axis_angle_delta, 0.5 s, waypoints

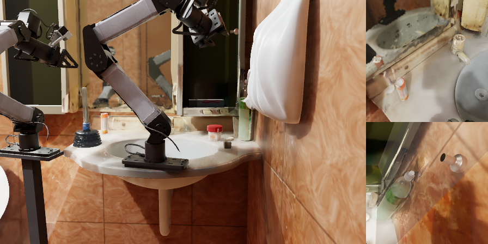R 174 -393 391, 86 -38 -34, -16 -84 52, 53. L 166 157 303, 77 -48 -43, -53 -85 -1, 59. Camera -885 -560 331, 95 26 -20, 26 -96 0

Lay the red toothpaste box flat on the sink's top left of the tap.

right position: 3.2 7.1 -3.0; rotation: 0.97 0.04 -0.26 48.0; gripper: 5.9
left position: 0.0 0.0 0.1; rotation: -0.59 -0.05 -0.80 0.4; gripper: 6.0
